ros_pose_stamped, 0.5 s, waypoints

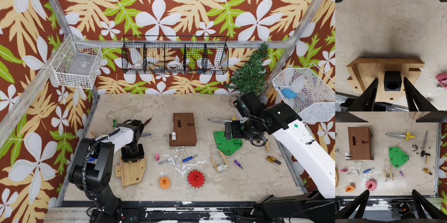R 257 -205 272, 37 -1 -93, -2 -100 0, 91. L 256 252 34, -4 7 -100, 25 -96 -8, 49. Camera -125 85 874, 64 -1 -77, -1 -100 0
right_pose: {position: {x: 0.2565, y: -0.2049, z: 0.2720}, orientation: {x: 0.982, y: -0.010, z: 0.190, w: 0.003}}
right_gripper: {position: 0.0908}
left_pose: {position: {x: 0.2560, y: 0.2519, z: 0.0345}, orientation: {x: -0.991, y: -0.129, z: 0.015, w: 0.039}}
left_gripper: {position: 0.0492}

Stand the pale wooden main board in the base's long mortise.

right_pose: {position: {x: 0.2565, y: -0.2049, z: 0.2721}, orientation: {x: 0.982, y: -0.010, z: 0.190, w: 0.003}}
left_pose: {position: {x: 0.2608, y: 0.2522, z: 0.0361}, orientation: {x: -0.991, y: -0.128, z: 0.007, w: 0.037}}
left_gripper: {position: 0.0000}
